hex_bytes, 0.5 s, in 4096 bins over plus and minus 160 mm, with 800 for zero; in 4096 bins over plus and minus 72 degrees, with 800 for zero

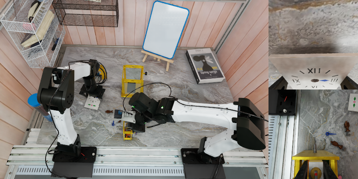R -17 708 260, -60 80 0, 0 0 100, 22. L -214 819 465, -2 100 -8, 97 0 -23, 82. Camera 839, 2 84 54, 100 -2 0

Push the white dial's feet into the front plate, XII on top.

800800800800800800FFF80080080080080080095A
